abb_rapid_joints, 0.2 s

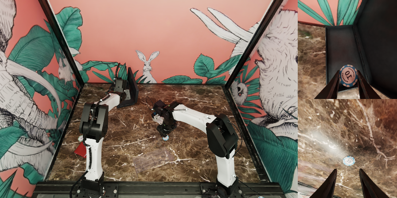R joints 42 117 90 -61 -1 0, 293 -43 56, 1 3 -100, 66 -75 -2, 52. L joints -10 125 92 -13 -8 -16, 572 229 76, 69 2 -72, 13 -99 9, 39. Camera -124 67 878, 64 -1 -77, 0 -100 2
T_ROB_R: MoveAbsJ [41.8,116.9,90.2,-61.5,-1.2,-0.5], vmax, fine, tool0;
T_ROB_R: g_MoveTo 52.3;
T_ROB_L: MoveAbsJ [-9.6,125.3,92.0,-13.0,-8.2,-16.2], vmax, fine, tool0;
T_ROB_L: g_MoveTo 38.6;

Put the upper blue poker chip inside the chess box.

T_ROB_R: MoveAbsJ [42.0,117.1,90.1,-63.4,-0.2,-0.3], vmax, fine, tool0;
T_ROB_R: g_MoveTo 51.5;
T_ROB_L: MoveAbsJ [-8.6,129.8,97.3,-15.8,-12.3,-13.7], vmax, fine, tool0;
T_ROB_L: g_MoveTo 35.3;
